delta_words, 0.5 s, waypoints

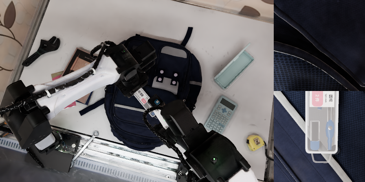R 90 574 2, -24 93 28, 77 0 64, 59. L -3 660 119, 19 97 -18, 77 -3 63, 40. Camera 749, 0 99 17, 100 0 0

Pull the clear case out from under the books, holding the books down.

R right 0 tipaway 0 open 1 L left 2 down 8 near 5 tipnear 2 ccw 1 tipleft 1 close 6
